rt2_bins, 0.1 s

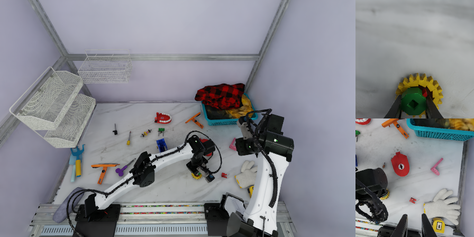R 215 -344 290, 49 9 -87, 17 -98 0, 18. L 191 -190 25, -19 -15 -97, -60 80 -1, 29. Camera -105 -70 883, 62 -1 -79, -1 -100 1

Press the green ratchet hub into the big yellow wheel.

0 128 128 128 128 128 128 205 128 128 128 128 128 128 218
